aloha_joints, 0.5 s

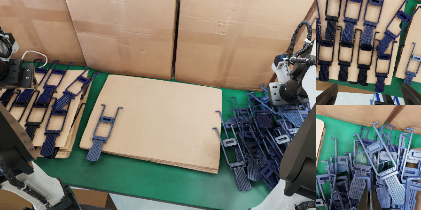R joints -15 100 81 -48 -5 -27, 404 -320 139, 41 -1 -91, 21 -97 10, 4. L joints 41 88 91 -77 9 26, 261 421 229, 32 7 -94, 23 -97 1, 94. Camera -111 -32 728, 59 10 -80, 16 -99 0
[0.716, 1.532, 1.597, -1.336, 0.164, 0.462, 1.00, -0.257, 1.741, 1.419, -0.833, -0.094, -0.469, 0.05]

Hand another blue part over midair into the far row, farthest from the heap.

[0.699, 1.542, 1.600, -1.373, 0.224, 0.434, 0.78, -0.226, 1.782, 1.502, -0.943, -0.244, -0.360, 0.00]
